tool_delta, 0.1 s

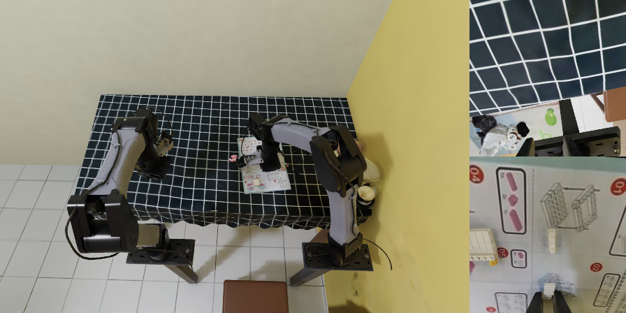R 112 863 478, 2 100 -1, -18 1 98, 10. L -250 742 382, 0 100 -1, 96 0 -28, 26. Camera 879, -1 85 52, 100 1 0

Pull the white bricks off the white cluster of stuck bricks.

R500500495500500500493 L500500500500500500501
